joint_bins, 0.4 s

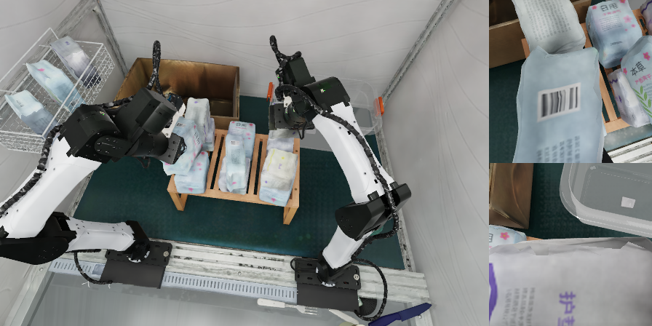R joints 32 99 117 -80 10 20, 343 -115 313, 49 10 -86, 17 -98 -1, 74. L joints -44 67 95 -84 -15 -22, 200 166 345, 56 -19 -81, -30 -95 1, 41. Camera -167 -34 879, 53 3 -85, 11 -99 3

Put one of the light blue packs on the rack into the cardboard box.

126 129 130 129 128 126 177 129 127 129 126 127 128 83
